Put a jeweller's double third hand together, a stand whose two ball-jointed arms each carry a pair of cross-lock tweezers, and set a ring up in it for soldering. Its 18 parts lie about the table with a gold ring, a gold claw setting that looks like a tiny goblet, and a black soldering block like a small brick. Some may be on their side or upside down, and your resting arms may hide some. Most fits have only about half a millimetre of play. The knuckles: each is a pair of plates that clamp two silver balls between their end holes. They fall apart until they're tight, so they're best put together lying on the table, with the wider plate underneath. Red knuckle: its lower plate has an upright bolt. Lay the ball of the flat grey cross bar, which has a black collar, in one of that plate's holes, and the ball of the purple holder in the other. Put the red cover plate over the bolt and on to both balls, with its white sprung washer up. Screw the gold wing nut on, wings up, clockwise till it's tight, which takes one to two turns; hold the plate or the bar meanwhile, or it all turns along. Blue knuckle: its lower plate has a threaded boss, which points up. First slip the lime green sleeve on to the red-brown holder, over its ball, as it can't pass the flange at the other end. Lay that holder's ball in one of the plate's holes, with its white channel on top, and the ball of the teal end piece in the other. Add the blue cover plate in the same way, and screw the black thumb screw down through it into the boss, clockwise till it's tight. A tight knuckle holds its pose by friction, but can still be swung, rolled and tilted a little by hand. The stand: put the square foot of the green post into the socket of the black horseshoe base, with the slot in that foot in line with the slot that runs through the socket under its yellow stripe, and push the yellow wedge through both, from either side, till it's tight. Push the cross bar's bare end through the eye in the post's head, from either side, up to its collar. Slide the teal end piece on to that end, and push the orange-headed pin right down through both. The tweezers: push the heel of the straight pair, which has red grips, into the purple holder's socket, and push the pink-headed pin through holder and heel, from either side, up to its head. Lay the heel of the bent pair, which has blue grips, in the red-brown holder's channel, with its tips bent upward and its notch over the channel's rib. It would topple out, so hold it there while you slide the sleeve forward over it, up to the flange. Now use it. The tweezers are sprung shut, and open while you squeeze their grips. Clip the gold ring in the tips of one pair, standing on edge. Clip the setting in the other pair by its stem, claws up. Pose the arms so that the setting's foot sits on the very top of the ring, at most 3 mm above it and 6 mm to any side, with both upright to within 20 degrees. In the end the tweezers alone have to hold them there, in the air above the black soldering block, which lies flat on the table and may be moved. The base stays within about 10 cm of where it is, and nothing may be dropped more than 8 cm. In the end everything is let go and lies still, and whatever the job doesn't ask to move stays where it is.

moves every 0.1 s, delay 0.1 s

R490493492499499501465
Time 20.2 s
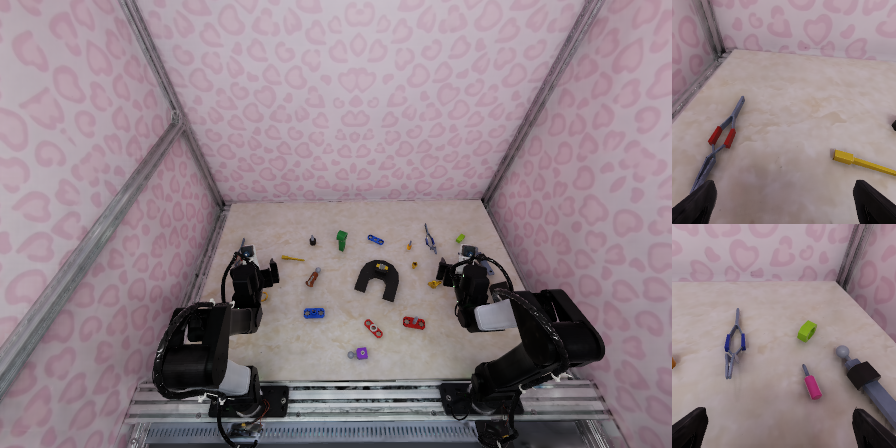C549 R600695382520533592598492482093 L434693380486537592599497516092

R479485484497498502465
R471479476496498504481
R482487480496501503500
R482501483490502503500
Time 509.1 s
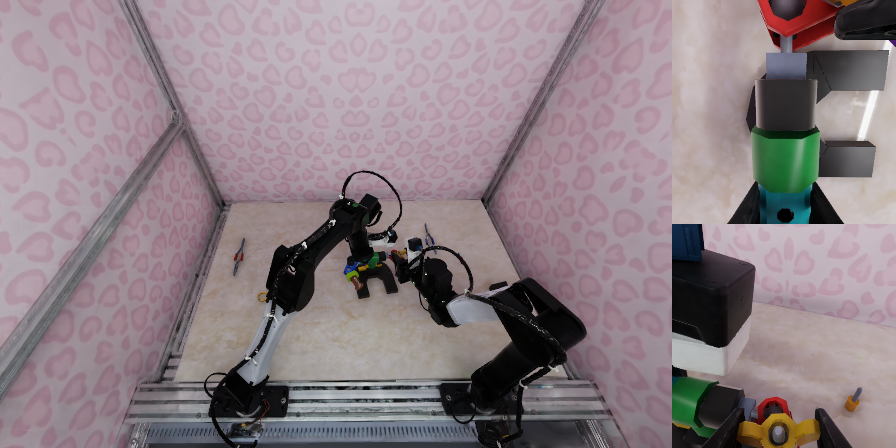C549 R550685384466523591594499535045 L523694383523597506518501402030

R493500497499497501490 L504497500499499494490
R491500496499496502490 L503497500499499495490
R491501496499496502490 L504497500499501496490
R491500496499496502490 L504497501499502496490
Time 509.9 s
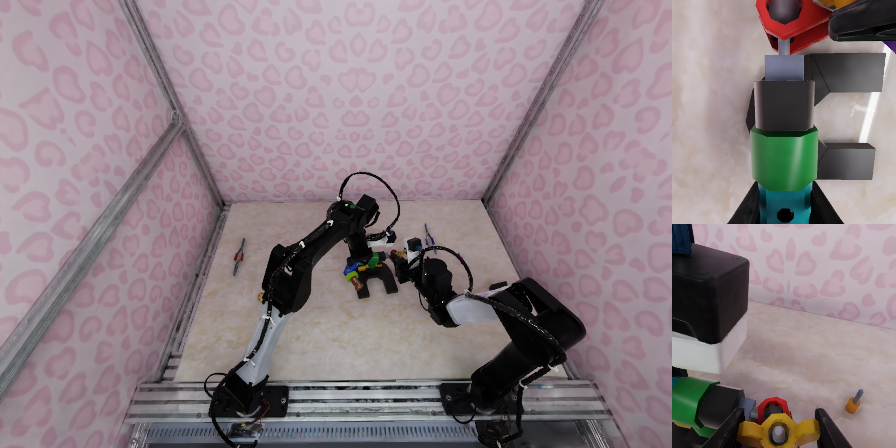C549 R550685384466523591593498536045 L523694383526596506518501402030

R492500497499497502490 L505497500498501503490
R493500497499497501490 L505497500
R493500497499497501490 L505497500501500501490
R493500497499497501490 L506497500501498500490
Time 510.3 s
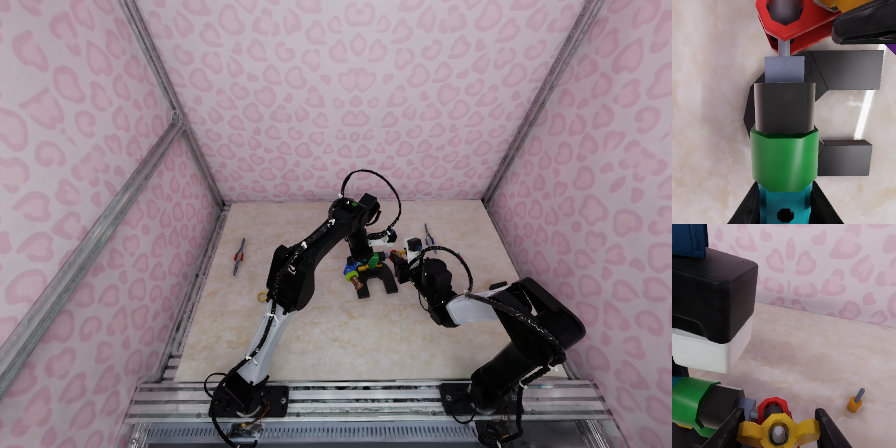C549 R550685384466523591593499536045 L523694383523597503518499402030

R493500497499497500490 L505497500
R493500497499497500490 L505497500
R494500497500497500490 L505497501501499498490
R494500497500497501490 L504497501502500497490
R494500497500497501490 L504498501502500497490
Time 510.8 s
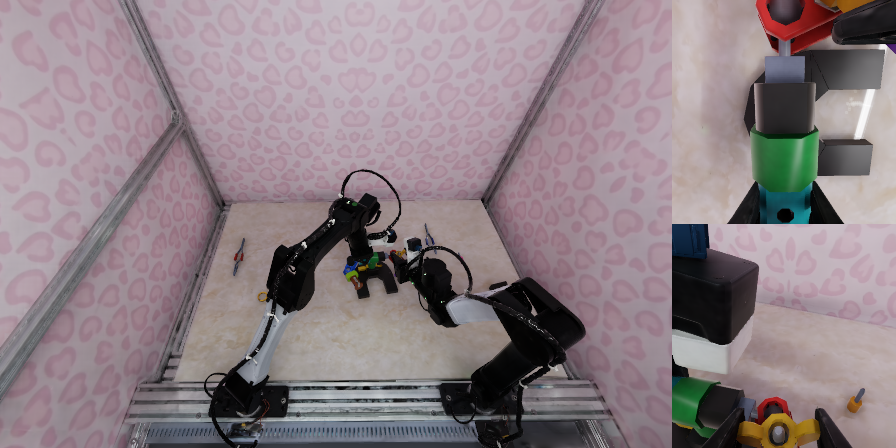C549 R550685384466523591593499535045 L523694383523597503518499402030

R494500497500497501490 L505498501501500497490
R494500497500497501490 L505498501
R494500497500497501490 L505497501
R494500497500497501490 L504497501
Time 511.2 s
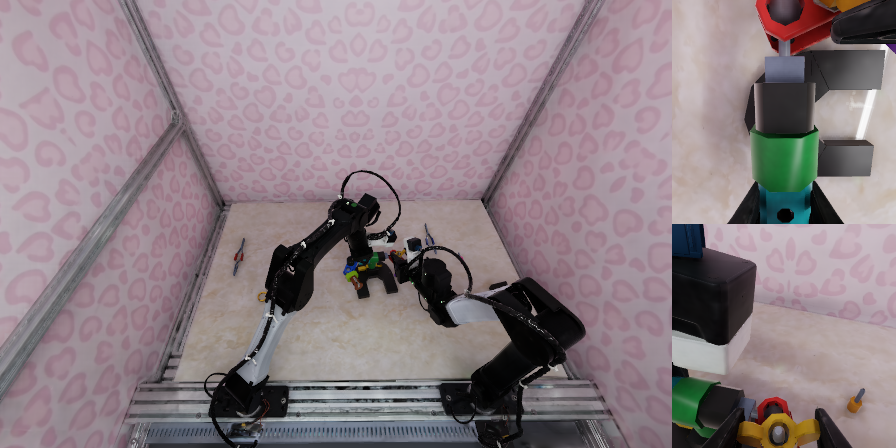C549 R550685384466523591593499536045 L523694383524597504518500402030

R494500497500497501490 L504497501
R494500497500497501490 L504498501
R494500497500497501490 L504498501
R494500497500497501490 L504498501
R494500497500497501490 L504497501
R494500497500497501490 L504498501
R494500497500497501490 L504498501
R494500497500497501490 L504498501
R498500499500499500490 L502499501
R502500501500501500490 L500500500500500500490
R502500501
hold
R502500501500500500514 L500500500500500500514
R502500501500500500512 L500500500500500500512
R502500501500500500511 L500500500500500500511
R508501503500503499500 L493501503502500503500
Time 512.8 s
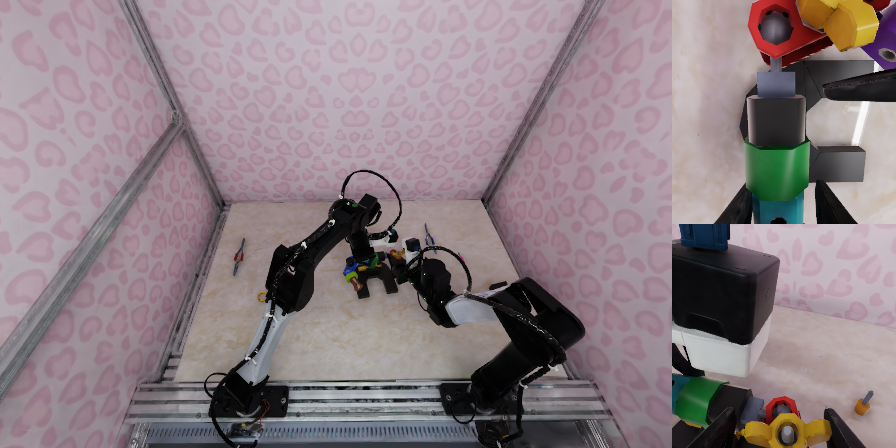C549 R548685384463523590593500538057 L524694382527596502518498402041

R507501503500503499500 L493501503502500503500
R507501503500503499500 L493501503502500503500
R510499496500503499500 L490494503501500503500
R512498490500503499500 L488488503501500503500
R514496485500503499500 L487483503501500503500
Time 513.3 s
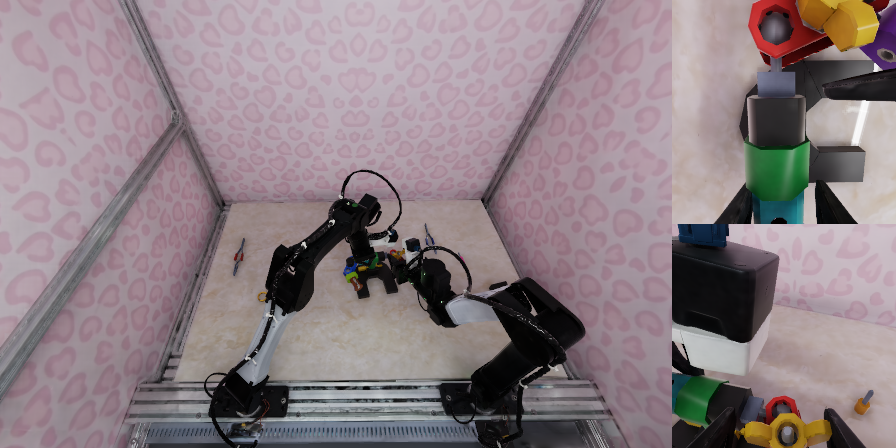C549 R548685383463523590592500538057 L525693382527596502518498402041

R514497487501503499500 L487487503501499504500
R513499489500504499500 L484492501500499505500
R513502490500504499500 L480497500499498507500
R513501489500504499500 L479496500499498507500
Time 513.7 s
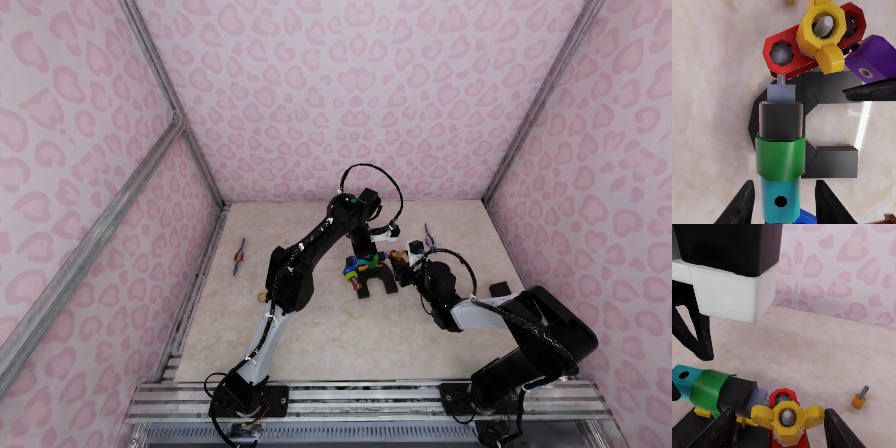C549 R549683380462522590592500539057 L526688383530595504517499401041

R514501489500505499500 L480493502499498507500
R514500490500505499500 L479492502500498507500
R515501491500506498500 L479495503499498507500
R515502493499506498500 L478504501497498508500
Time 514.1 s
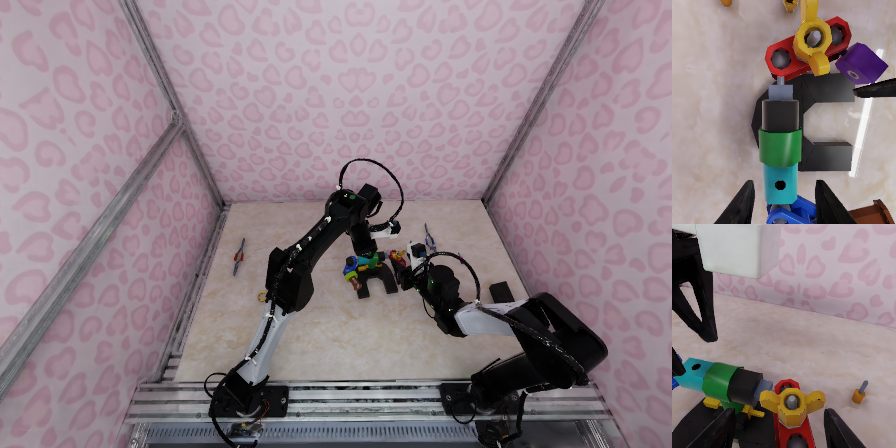C549 R550682377461522589592500540057 L525683382531595505517500401041

R514503495499506498500 L479506501498498508500
R514505497499506498500 L480511502498498508500
R513506498499506498500 L480513502497498508500
R513506499499506498500 L480513503497498508500
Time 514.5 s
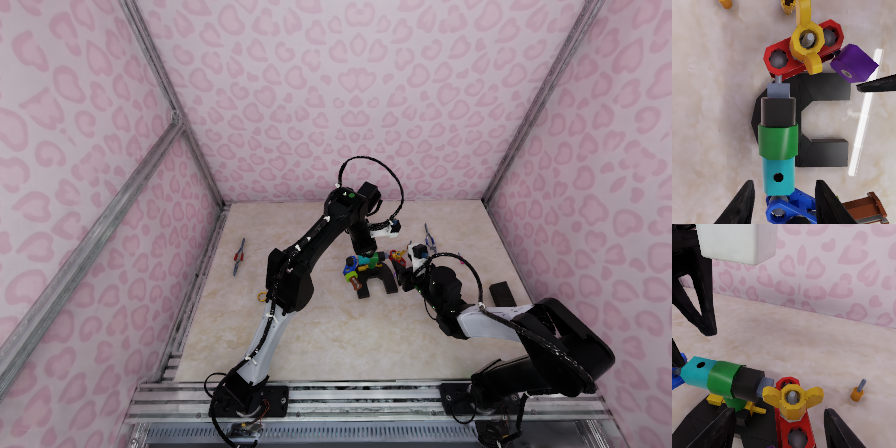C549 R550682376460522589591500541057 L525682382531595505516500401041

R513505499500506498500 L481512502498498508500
R513505499500506498500 L483511503498498507500
R511503500500506499500 L486509504499498506500
R509498502501505499500 L490508503499499504500
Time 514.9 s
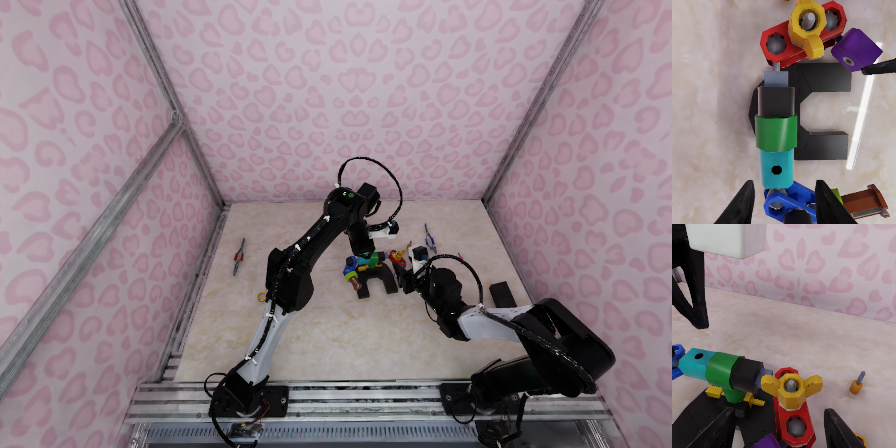C549 R551684375461524589592500540057 L523683382527596504517499401041

R507497502501504500500 L495505502
R504498501
R502501501
R501502500
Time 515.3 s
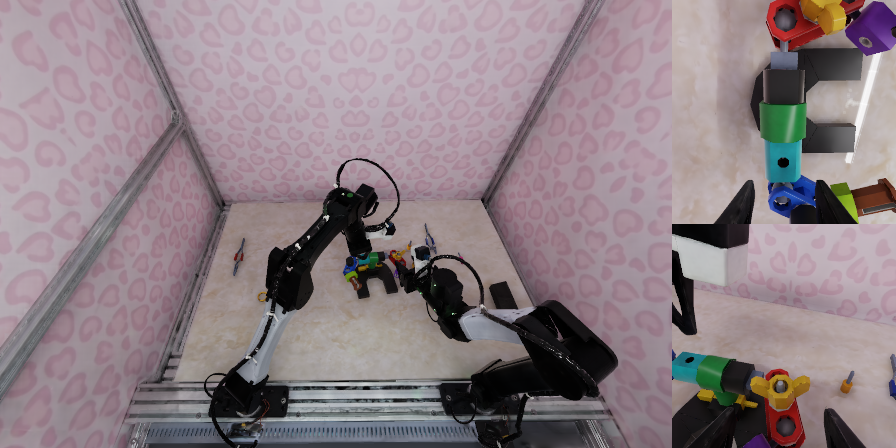C549 R553683375465522591593499536057 L520685382524597503518499402041

R500502500
R499502500
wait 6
R503488507494501498469 L487487487505499500500
R506474513488502497468 L472476475509498501500
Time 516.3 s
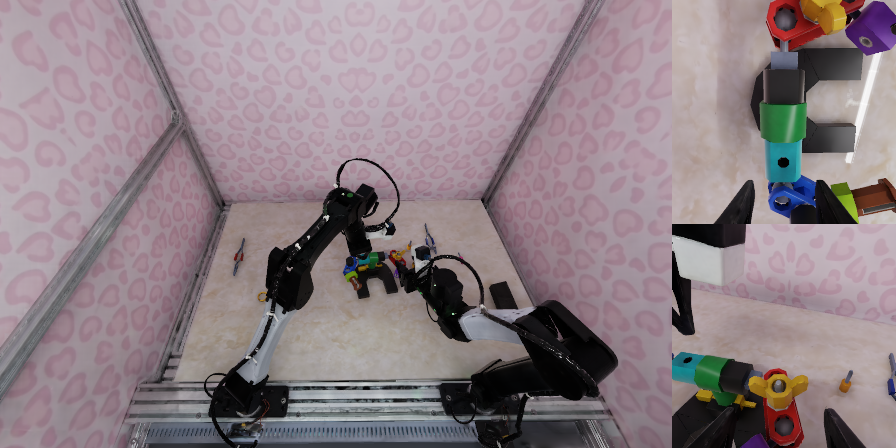C549 R553683375465524591593499536050 L520686382523597503518498402041

R507469518486503496483 L464469469513498500500
R507475517484503496500 L470456479520498496500
R506501511479502494500 L473464481519498496500
R505516503480500494500 L481479487513498498500
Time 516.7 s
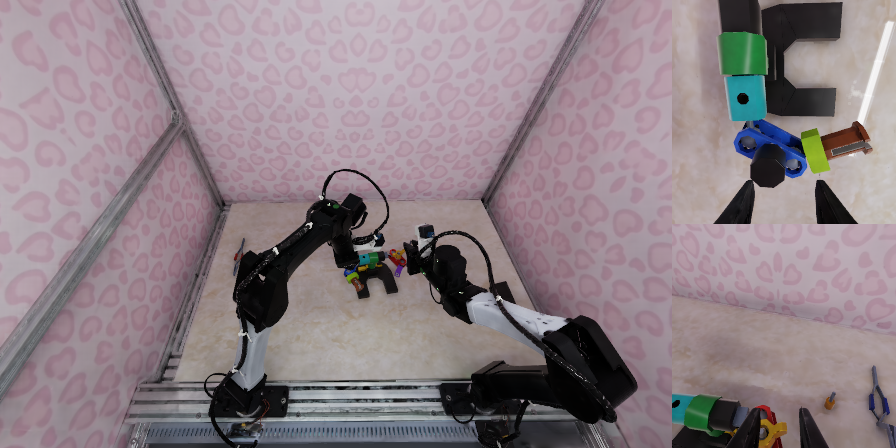C549 R555671382470531590595500531026 L508681370521597509518505402041

R505515504482501495500 L483492490512498499500
R505510506482501496500 L481498488512498499500
R505502512483502496500 L473500480512498500500
R503498509488501498500 L482490489512498498500
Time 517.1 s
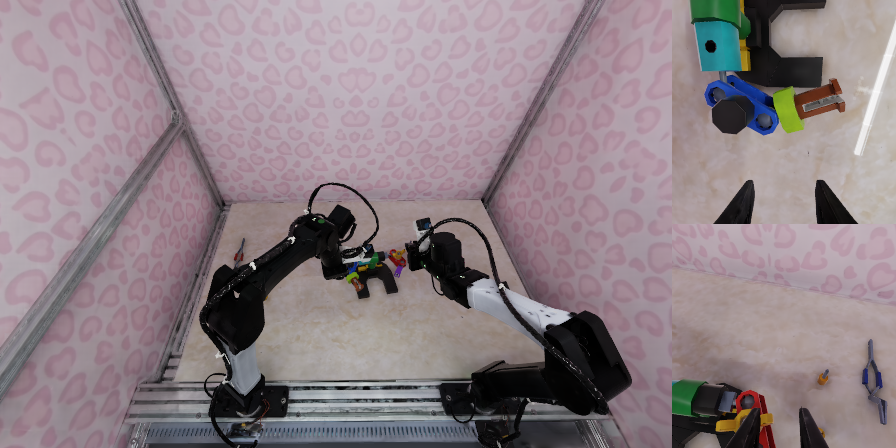C549 R557674385475548584596501528026 L500683362519597515519511402041

R503502507487501498500 L485490492513498497500
R504506507485501497500 L483498490513498497500
R505504512484502497500 L476508481511498499500
R504500509488501498500 L483501489510498499500
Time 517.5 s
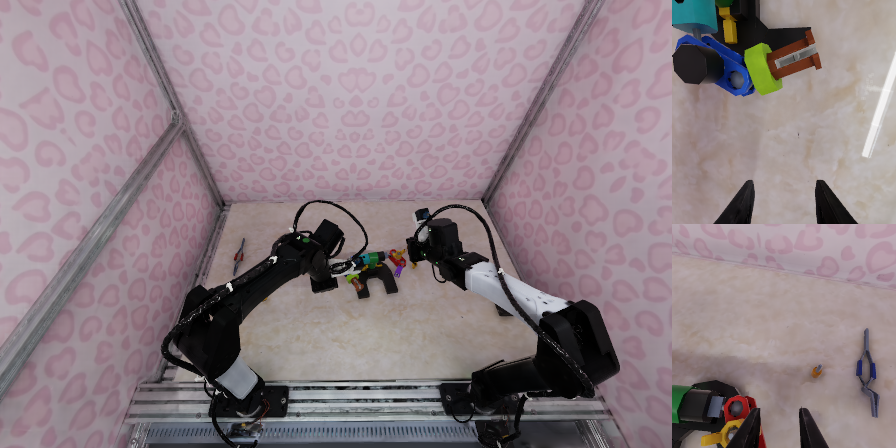C549 R559674389479559578597501525026 L493685354520596521520517404041

R506504509485502497500 L494491502510498498500
R507507512480502496500 L501489511509499497500
R509509519477503496500 L502492509506499498500
R511513517475504495500 L501493506505499499500
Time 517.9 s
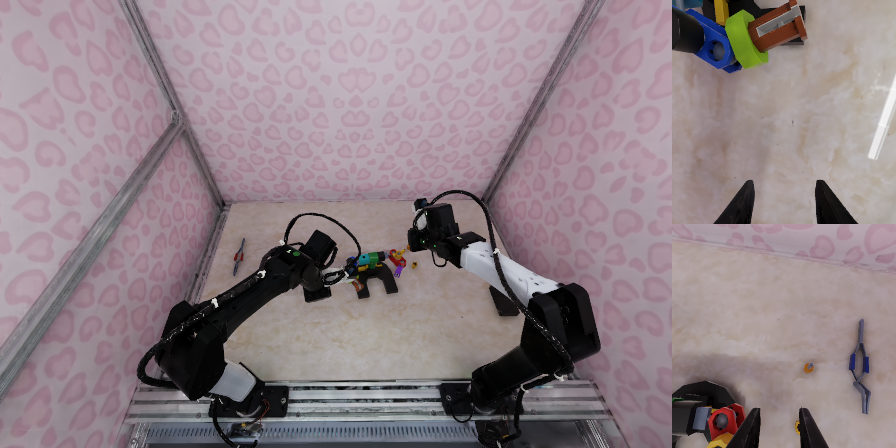C549 R561674395484570569598501521026 L490685351520595526521522405041

R512521512473504495500 L500492506505499499500
R512526509471504494500 L500492506504499499500
R512533508471504495500 L500493505504499499500
R512535505472504495500 L500494503503499499500
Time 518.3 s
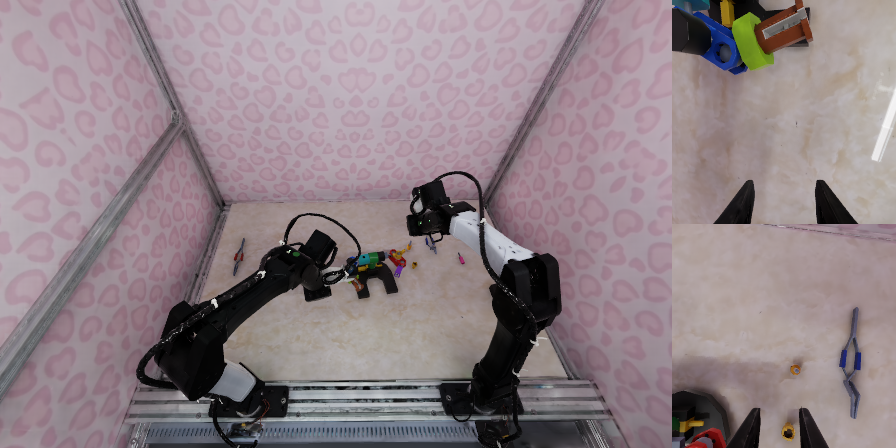C549 R565679405491585553599501515026 L490685352520594528521523405041

R510530498478503496500 L500496502
R507527493483502497500 L500498501
R504522490488501499500
R503518495492501499500
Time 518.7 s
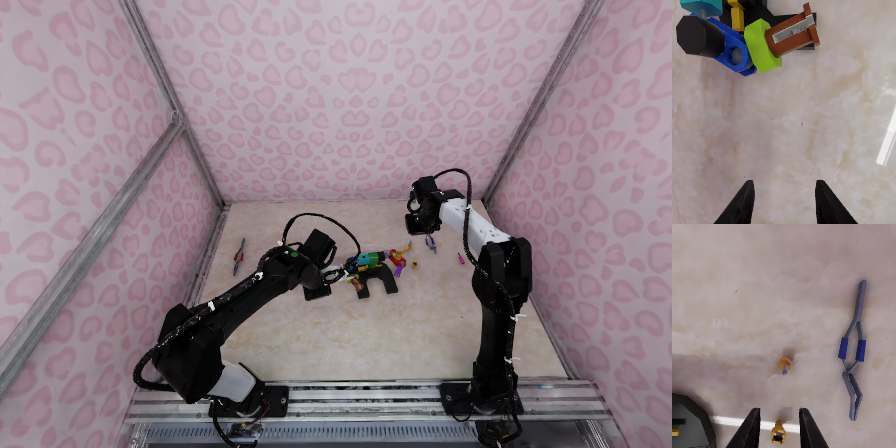C549 R567689407497594535599499511026 L490683353521593530522526406041

R502516499494501500500
R501514501495500500500
R501511501496500500500
R501509501497500500500
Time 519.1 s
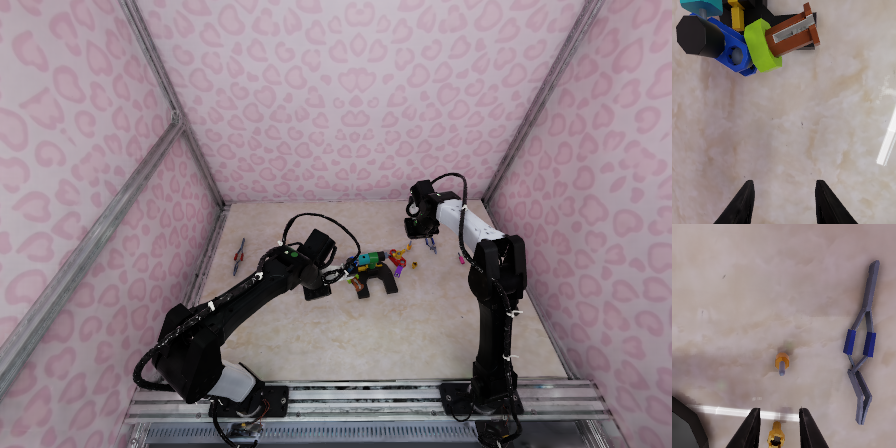C549 R568694407498595530599499510026 L490683353521593530522526406041

R501509501
R501509502497500501500
R501510502497500501500
R501509502
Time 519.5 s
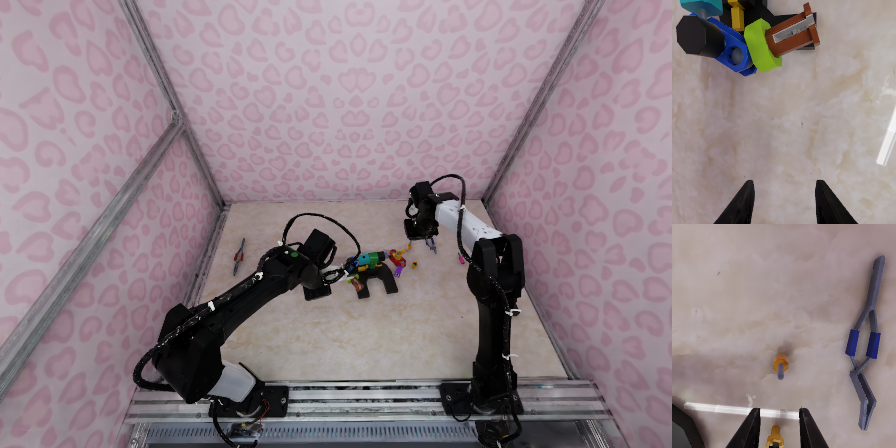C549 R568696407499596528599499510026 L490683353521593530522526406041

R499504502
R498501502
R498500502
R498500502
R498500502
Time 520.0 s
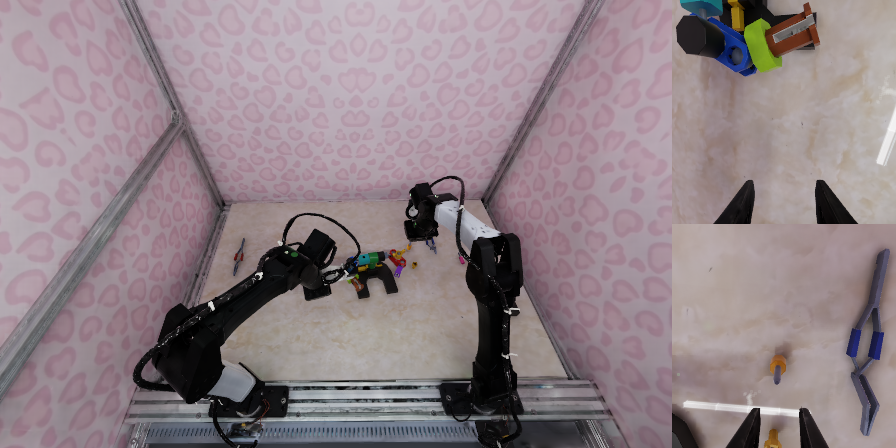C549 R569698407499596527600499510026 L490683353521593530522526406041

hold
hold
R500501498
R501501498
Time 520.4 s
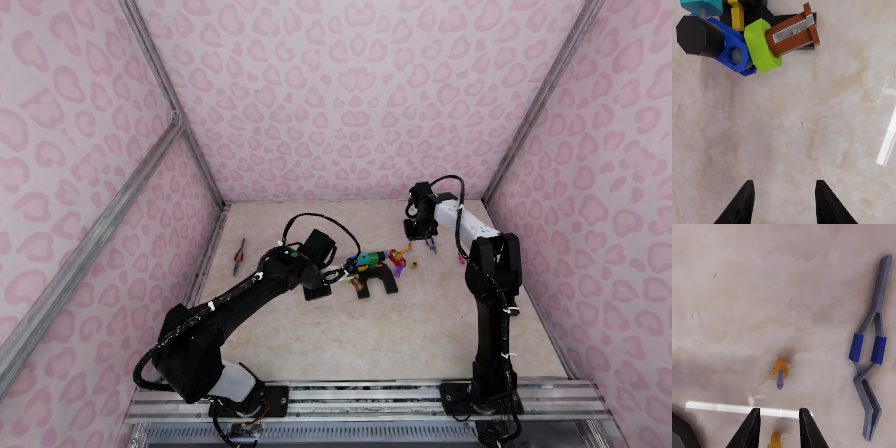C549 R568698408497596527600500510026 L490683353521593530522526406041

hold
hold
hold
hold
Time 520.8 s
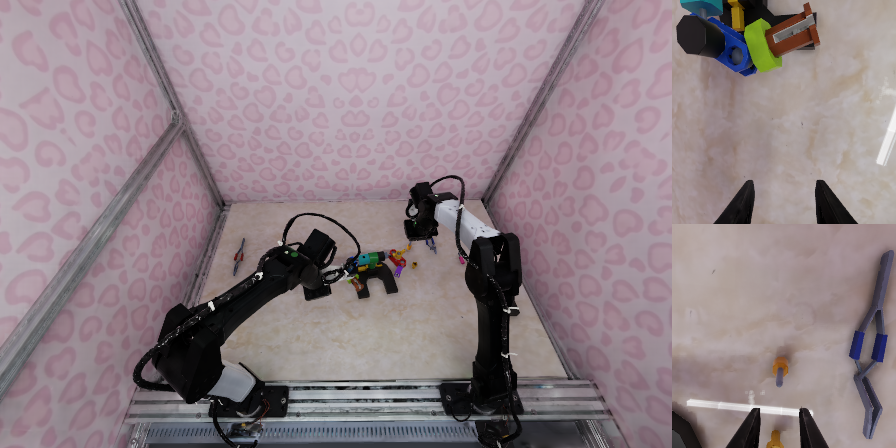C549 R569698407497596526600500510026 L490683353521593530522526406041

hold
R499509502
R499516504
R499520506
R499521505
R500519504
R500517503
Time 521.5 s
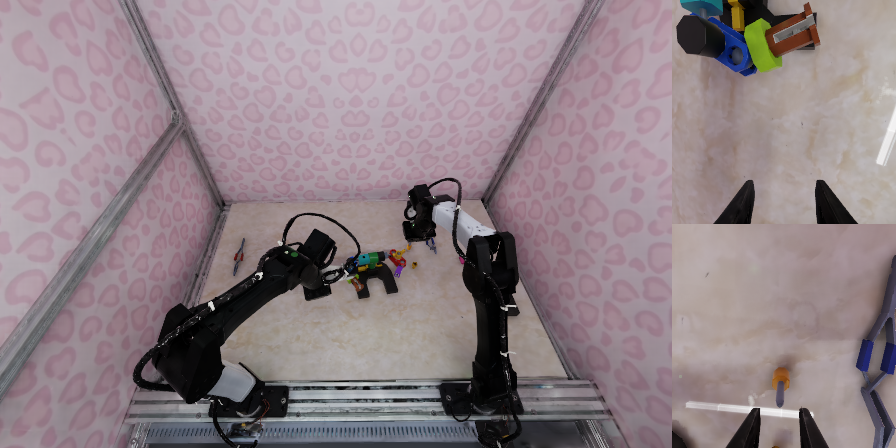C549 R568702409497596526600500510026 L490683353521593530522526406041

R500515502
R500516501500500499500
R500516501
R500514500
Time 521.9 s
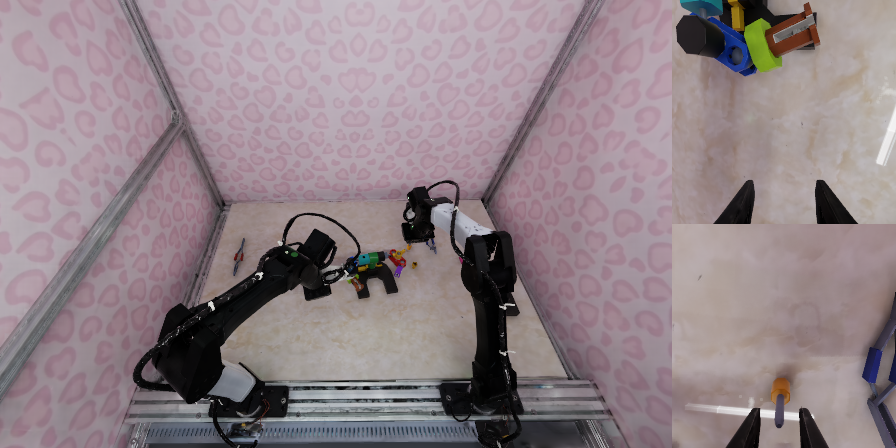C549 R568705410497596527600500510026 L490683353521593530522526406041

R501512500
R501510499
R501509499
R501509498
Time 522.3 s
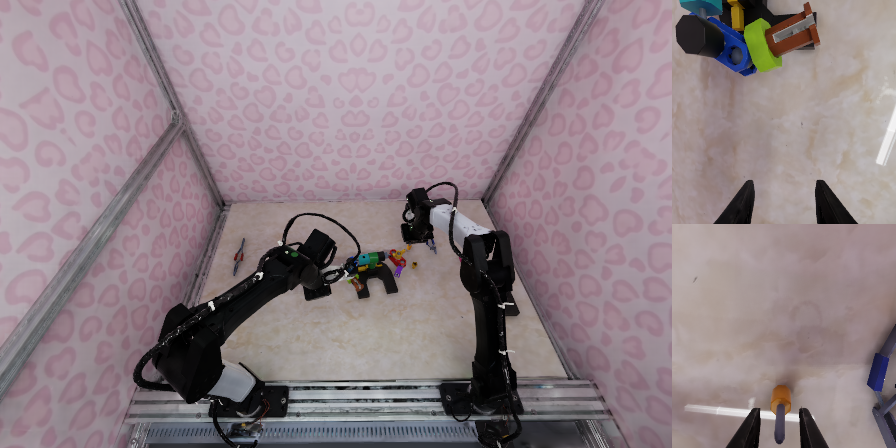C549 R568707411497596527600500510026 L490684353521593530522526406041

R501509497
R501508497
R501506498
R500503500
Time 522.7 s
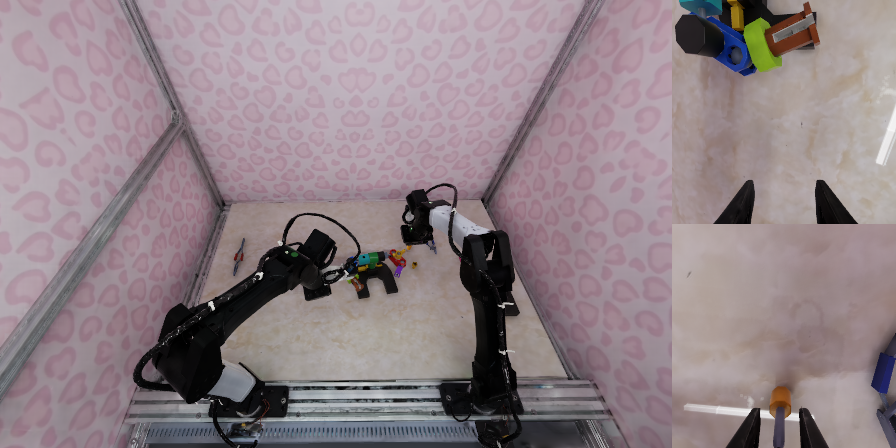C549 R568708410497596526600500510026 L490684353521593530522526406041

hold
hold
hold
R501500499500501500475
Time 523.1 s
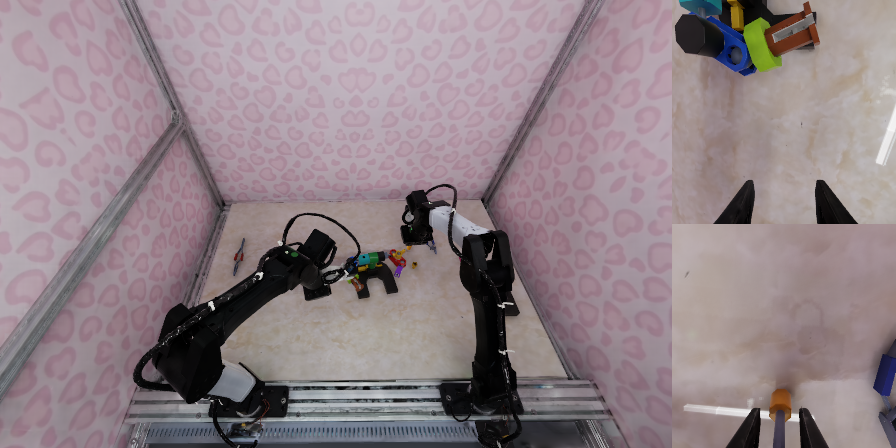C549 R568709410497596527600500510026 L490684353521593530522526406041

R501500499500501500475
R501500499500500500491
R502500497
R502499499
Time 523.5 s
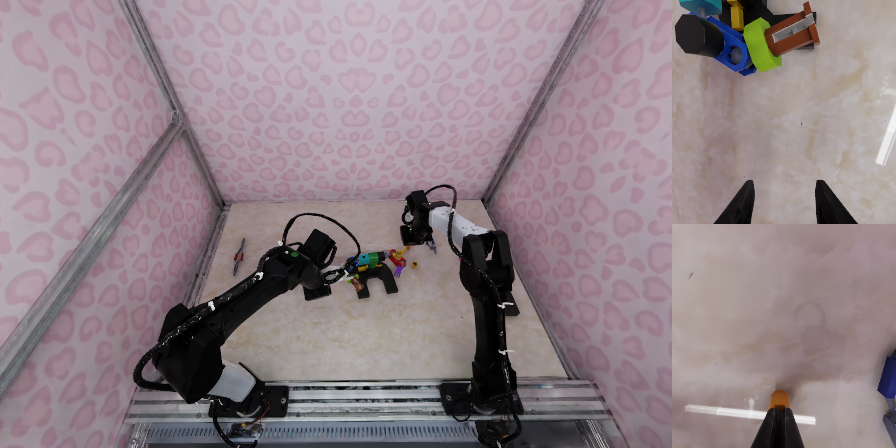C549 R567709410496596527599501510005 L490684353521593530522526406041

R502499499
R502499499
R502499499
R502499499
R502499499
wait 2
R496485498500501502496 L504496506498502493493
R490471497500501504496 L508491513496503485493
R489470498500501504496 L508491513497503486500
R476466499502502510496 L511490514498505485500
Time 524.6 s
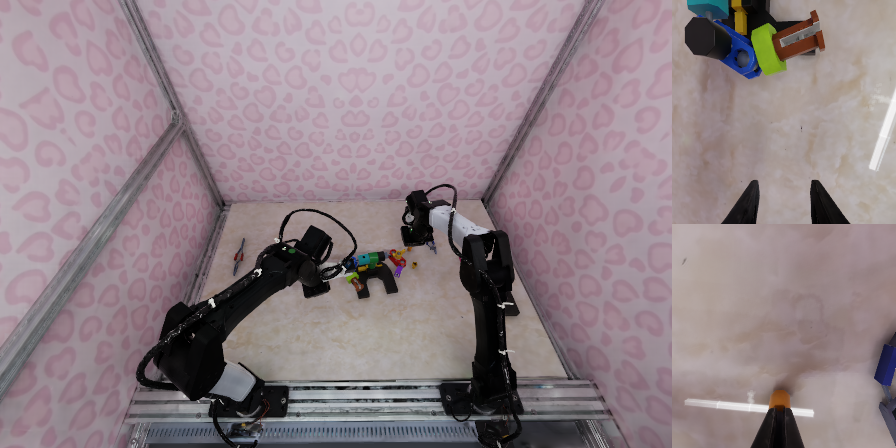C549 R568708409498597524600500510005 L489683355526593527525521405035

R464466495503503516496 L515489512498507483500
R456466492502504520496 L515488514499507482500
R449459490503504523496 L514486517499506481500
R448456488503504525496 L515485516499507481500
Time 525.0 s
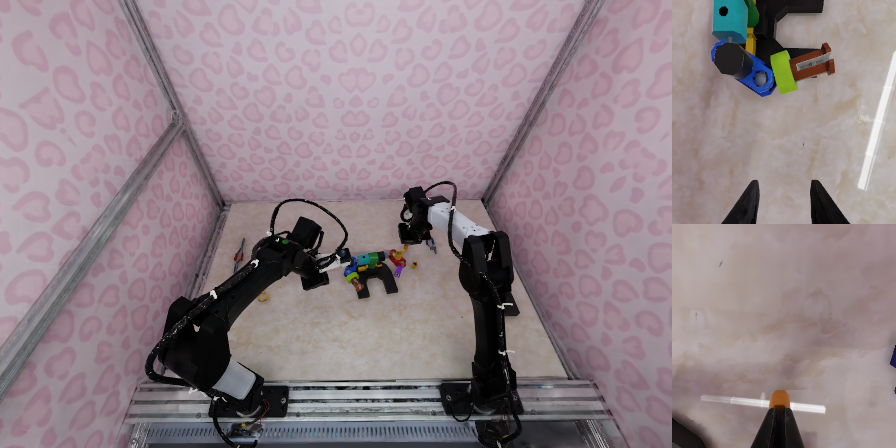C549 R562704407491597522600507506005 L491681359540589522527512404035

R450457488502504525496 L516485516499507481500
R450458485500503525496 L515485516499507480500
R450459484499503525496 L516485514499507480500
R450459482498503525496 L515484514500507480500
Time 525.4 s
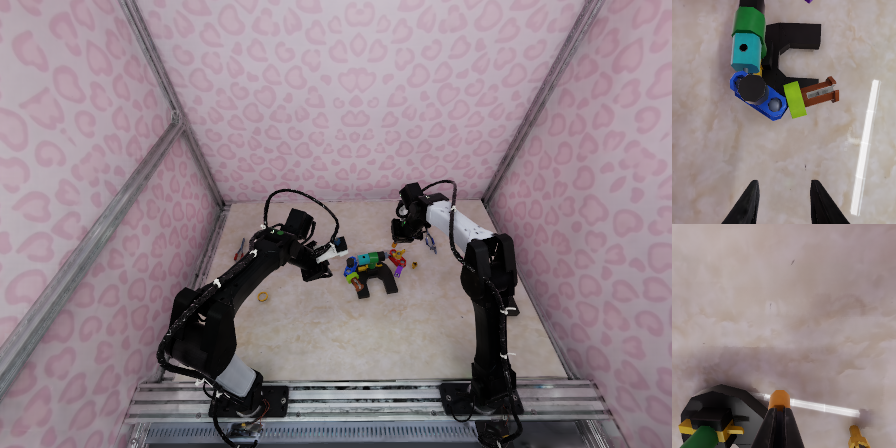C549 R551696403476594522597525502005 L494678364555582517526503403035

R451456479497502525496 L515483514500507480500
R452454477496502525496 L515483515500507480500
R454454476496501525496 L514483515500507480500
R455454474494501525496 L514483515500507480500
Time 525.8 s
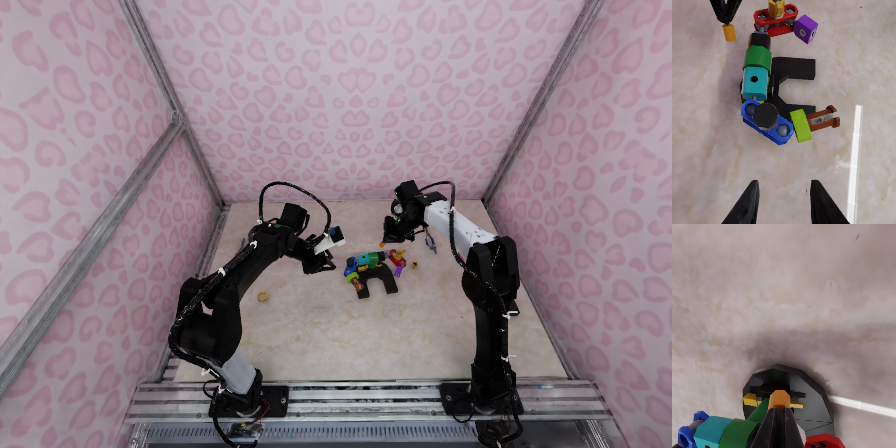C549 R539689398460590519591541498005 L497676368568572512523494403035

R456453472494500525496 L513482514500506479500
R457452472493500524496 L513482514500506479500
R460452471493499523496 L512482513500506480500
R463454473494498522496 L511483513500505482500
